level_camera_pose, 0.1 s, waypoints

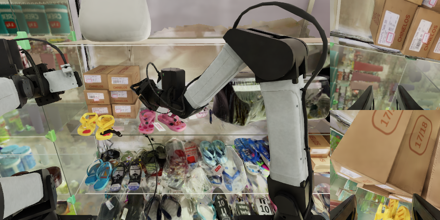R -104 212 641, -73 5 68, 40 84 37, 56. L -322 145 540, 6 18 98, 27 94 -19, 25. Camera 336, 0 41 91, 100 1 0
R474553410427505568540584537056 L420536385506518598527594481025

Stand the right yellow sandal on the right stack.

R477552404432504573559561552056 L413531376497530595550583475024
